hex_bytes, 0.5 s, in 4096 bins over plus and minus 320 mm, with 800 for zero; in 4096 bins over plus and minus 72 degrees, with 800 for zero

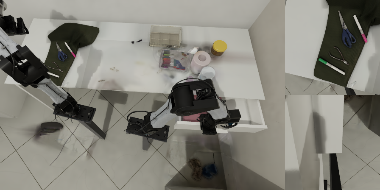R 326 906 209, 3 100 -6, -4 -6 -100, 0. L -546 558 541, -7 90 43, 98 0 18, 95. Camera 877, 0 91 41, 100 0 0

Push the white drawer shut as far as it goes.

80061F7FB7F58077F4FFF800800800800800800000
